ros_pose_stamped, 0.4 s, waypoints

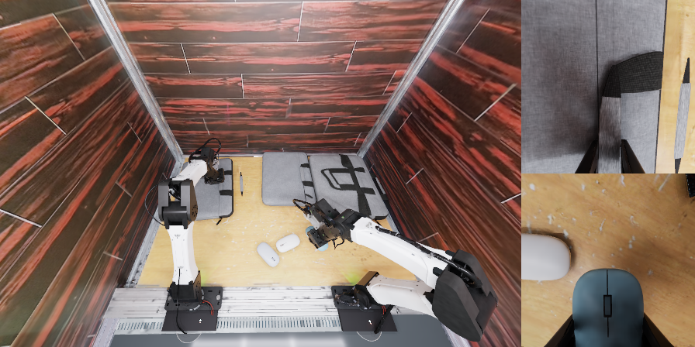R 199 -172 72, 16 8 -98, 49 -87 1, 56. L 515 280 44, 31 -17 -94, 9 -97 20, 19. Camera -46 59 801, 63 0 -78, -1 -100 -1
right_pose: {position: {x: 0.1991, y: -0.1717, z: 0.0717}, orientation: {x: -0.964, y: -0.250, z: -0.091, w: 0.021}}
right_gripper: {position: 0.0564}
left_pose: {position: {x: 0.5146, y: 0.2805, z: 0.0439}, orientation: {x: 0.982, y: 0.062, z: 0.154, w: 0.094}}
left_gripper: {position: 0.0185}

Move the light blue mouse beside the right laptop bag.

right_pose: {position: {x: 0.1902, y: -0.3337, z: 0.0647}, orientation: {x: -0.988, y: -0.112, z: -0.105, w: 0.011}}
right_gripper: {position: 0.0516}
left_pose: {position: {x: 0.5097, y: 0.2785, z: 0.0400}, orientation: {x: 0.984, y: 0.058, z: 0.141, w: 0.095}}
left_gripper: {position: 0.0000}
